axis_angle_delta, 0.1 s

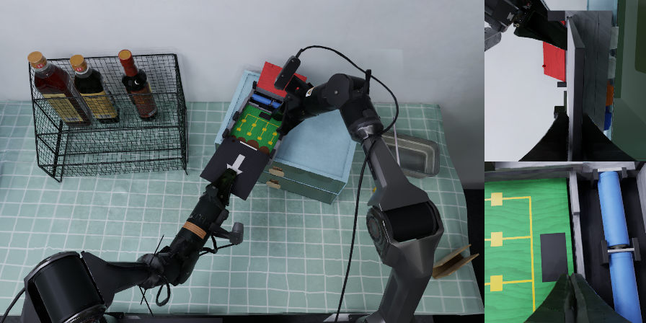R 467 -91 207, 28 48 -83, 87 -50 0, 0. L 311 17 202, 88 -48 0, 1 1 -100, 3. Camera -1 1 937, 43 -1 -90, 0 -100 1

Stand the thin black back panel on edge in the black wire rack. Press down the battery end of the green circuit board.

right position: 2.2 -2.1 -0.7; rotation: -0.42 -0.40 -0.81 2.5
left position: 0.0 0.0 0.0; gripper: 0.0
